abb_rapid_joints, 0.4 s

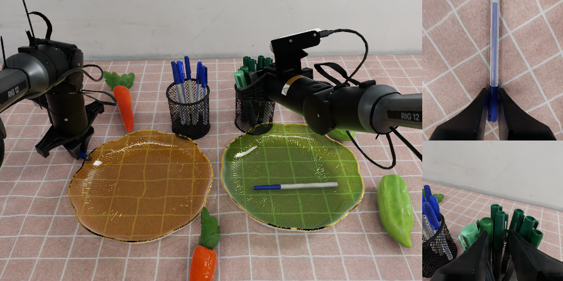R joints 23 127 -86 -2 -18 1, 582 -58 122, 86 37 -34, 39 -92 1, 24. L joints -2 134 -111 9 65 -64, 494 300 16, 11 16 -98, 84 -54 0, 10. Camera 6 26 517, 71 1 -70, -1 -100 -3
T_ROB_R: MoveAbsJ [22.8,126.8,-86.3,-1.7,-17.8,0.7], vmax, fine, tool0;
T_ROB_R: g_MoveTo 24.3;
T_ROB_L: MoveAbsJ [-2.3,134.0,-110.7,9.3,64.8,-64.3], vmax, fine, tool0;
T_ROB_L: g_MoveTo 10.2;

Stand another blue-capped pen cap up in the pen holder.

T_ROB_R: MoveAbsJ [22.7,119.7,-77.7,-1.7,-16.9,0.4], vmax, fine, tool0;
T_ROB_R: g_MoveTo 24.9;
T_ROB_L: MoveAbsJ [-1.4,131.3,-112.2,6.9,67.6,-64.2], vmax, fine, tool0;
T_ROB_L: g_MoveTo 0.0;
